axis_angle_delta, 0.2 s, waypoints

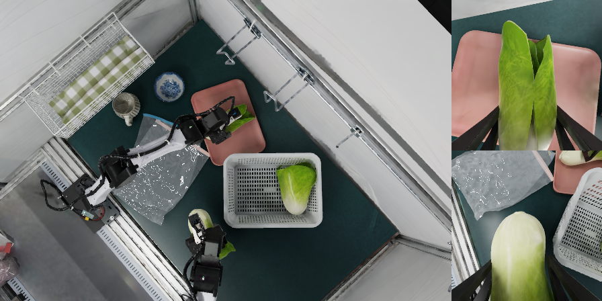R 252 -52 173, 16 41 -90, 95 -32 2, 75. L 556 187 59, 48 -13 -87, -24 -97 1, 71. Camera 420 9 1398, 6 8 -100, 74 -67 -1

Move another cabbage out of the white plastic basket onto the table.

right position: -1.7 0.8 -1.5; rotation: 0.44 -0.56 0.70 8.5; gripper: 3.5
left position: -0.1 0.4 -0.3; rotation: 0.85 0.29 0.45 1.2; gripper: 3.2
